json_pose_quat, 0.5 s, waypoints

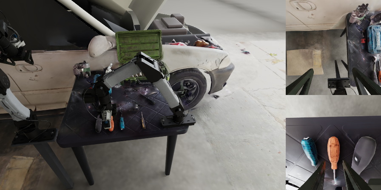R 40 -3 43, -1 -4 -100, 1 100 -4, 43. L 273 431 309, 43 -1 -90, -2 -100 0, 92. Camera -593 -101 730, 76 -11 -64, -14 -99 0
{"right": {"position": [0.040, -0.003, 0.043], "rotation": [0.003, -0.004, -1.000, 0.021], "gripper": 0.043}, "left": {"position": [0.273, 0.431, 0.309], "rotation": [0.004, 0.975, -0.011, 0.221], "gripper": 0.092}}

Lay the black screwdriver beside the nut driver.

{"right": {"position": [0.066, -0.037, 0.093], "rotation": [0.001, -0.220, -0.976, 0.002], "gripper": 0.045}, "left": {"position": [0.273, 0.431, 0.310], "rotation": [0.004, 0.975, -0.011, 0.222]}}
